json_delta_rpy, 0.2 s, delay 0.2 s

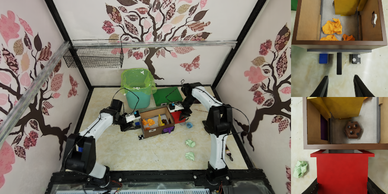R 357 -164 111, -24 37 -90, 96 25 -15, 60. L 293 150 112, 16 -55 -82, -97 -26 -1, 42. Camera -124 62 889, 64 0 -76, -2 -100 -1

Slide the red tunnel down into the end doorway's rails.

{"right": {"position": {"x": 1.5, "y": 0.5, "z": 0.3}, "rotation": {"roll": 0.0, "pitch": 0.2, "yaw": 0.0}, "grip": 0.20}, "left": {"grip": 0.45}}
